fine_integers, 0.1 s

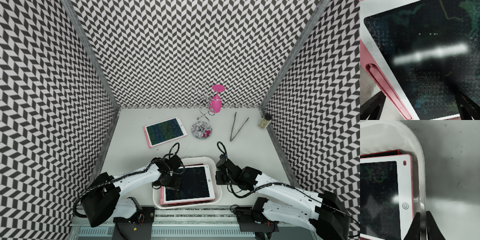R 167 -129 74, 33 25 -91, 8 -97 -24, 8. L 134 139 45, -3 -7 -100, -18 -98 7, 91. Camera -108 69 910, 63 1 -78, 0 -100 -1
16682,-12862,7358,-28482,-563,-5014,760,13359,13874,4489,30566,-2806,-369,9098

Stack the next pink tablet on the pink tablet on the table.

16670,-13906,6474,-28950,-5,-4893,0,12788,12057,5200,29456,-4980,-452,9114
